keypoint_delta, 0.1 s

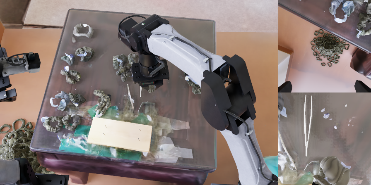R 37 780 399, 7 99 -9, 99 -6 11, 17. L -360 684 361, 0 99 13, 34 12 -93, 92. Camera 843, 0 90 44, 100 0 0

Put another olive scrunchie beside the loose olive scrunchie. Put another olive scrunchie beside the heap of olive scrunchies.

R541478485486500521477505521 L500500500502501495499500504
